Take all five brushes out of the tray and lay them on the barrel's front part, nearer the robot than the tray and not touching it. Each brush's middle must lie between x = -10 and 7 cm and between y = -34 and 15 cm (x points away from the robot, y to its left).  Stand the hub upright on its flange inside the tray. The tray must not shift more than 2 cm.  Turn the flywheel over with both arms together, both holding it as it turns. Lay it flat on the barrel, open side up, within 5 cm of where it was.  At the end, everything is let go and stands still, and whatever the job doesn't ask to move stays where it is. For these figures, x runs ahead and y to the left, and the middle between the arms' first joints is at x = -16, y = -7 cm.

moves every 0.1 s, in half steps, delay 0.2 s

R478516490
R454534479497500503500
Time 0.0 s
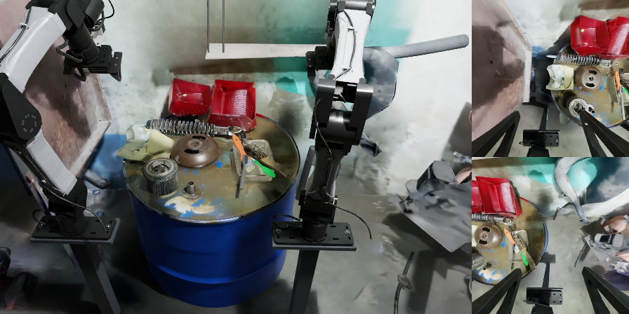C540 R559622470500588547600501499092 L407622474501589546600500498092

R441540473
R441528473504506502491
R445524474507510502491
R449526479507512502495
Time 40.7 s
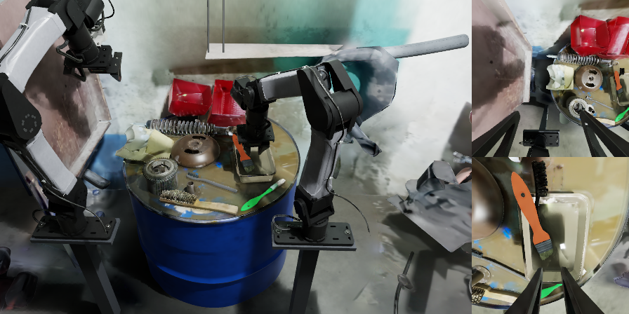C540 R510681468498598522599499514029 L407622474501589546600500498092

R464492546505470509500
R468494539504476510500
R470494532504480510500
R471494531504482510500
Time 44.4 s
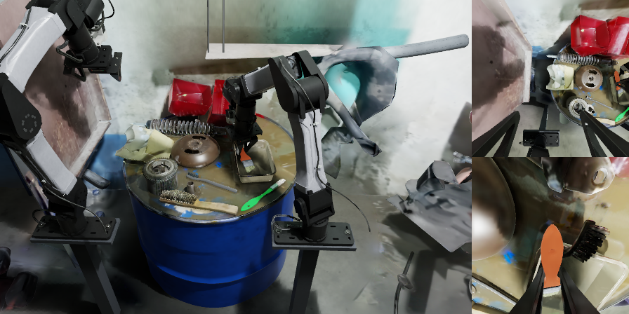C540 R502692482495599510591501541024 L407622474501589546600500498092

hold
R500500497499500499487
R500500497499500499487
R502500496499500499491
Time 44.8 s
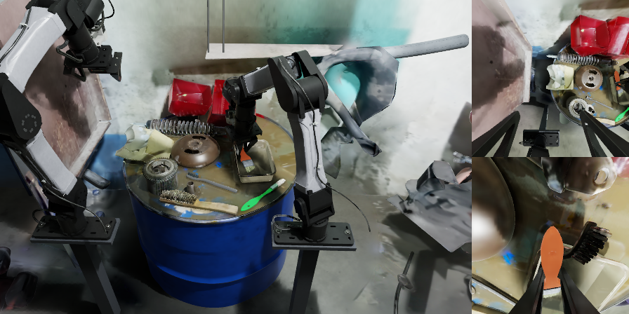C540 R502692482495599510591501541022 L407622474501589546600500498092

R502500496499500499492
R502500496499500499492
R504488496503500500490
R507474496505500503490
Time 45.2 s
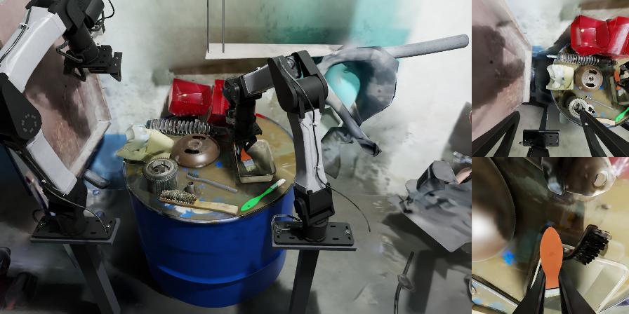C540 R502692482495599510591501541019 L407622474501589546600500498092

R509454495511502506490
R512432492516502509490
R516422491507502505490
R516428488492500497490
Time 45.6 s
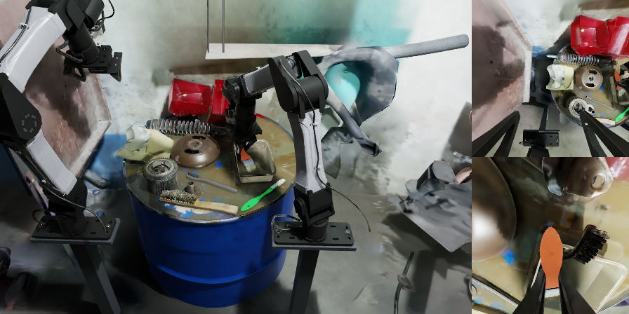C540 R502691482494599512591501541019 L407622474501589546600500498092

R519440485477500489490
R519448483470498484490
R524478470471498486490
R528500462474500486490
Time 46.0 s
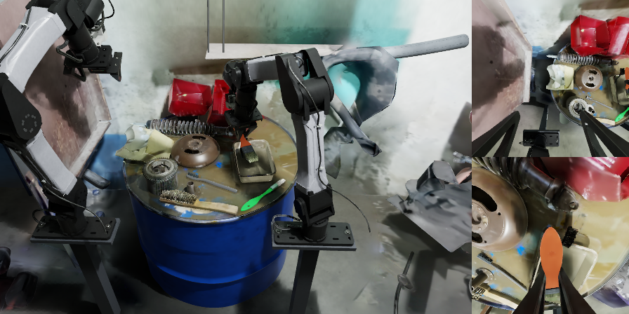C540 R501678485493599514592501540019 L407622474501589546600500498092

R526506460481500490490
R518502473486500494490
R514500482492500497490
R514500485492500497490
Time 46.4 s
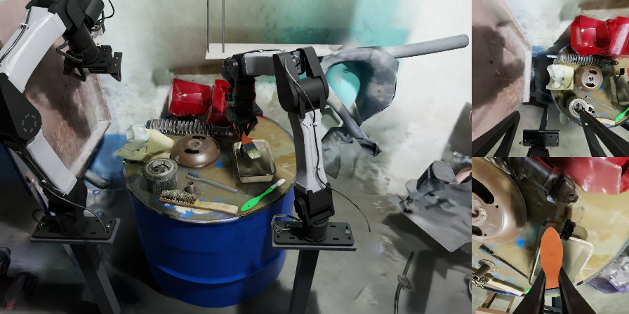C540 R503677483497600505591500541019 L407622474501589546600500498092

R509500489
R506498492
R502498496
hold
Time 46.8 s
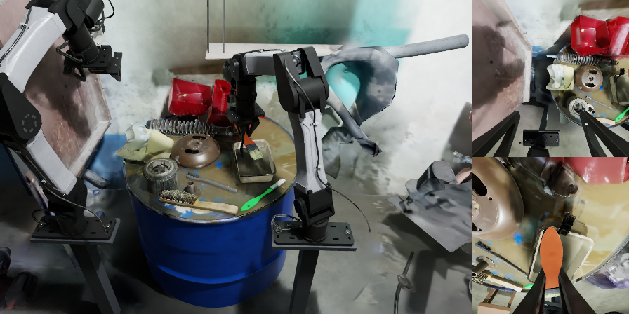C540 R504677481499600502591500541019 L407622474501589546600500498092

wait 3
R480498478501496501490
R463496453501492501490
R452494435501488501490
R446494419503486503490
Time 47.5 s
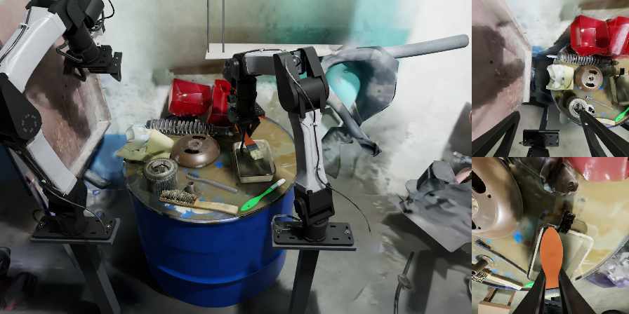C540 R504677480500600501591500541019 L407622474501589546600500498092

R446488419505488506490
R450484429507492507490
R447494432508492509490
R444504432508490509490
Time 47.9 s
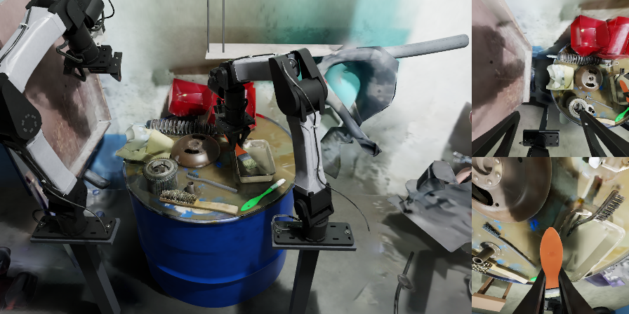C540 R496678468501600498586500551019 L407622474501589546600500498092

R448510434508490509490
R445526450512486513490
R442540466515484519490
R445546477516484521490
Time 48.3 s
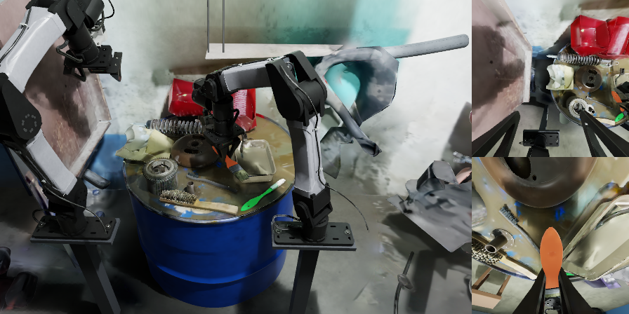C540 R489680457502600498581500558019 L407622474501589546600500498092

R454546493515490519490
R460542506515494519490
R471534510513498515490
R480536507505500506490
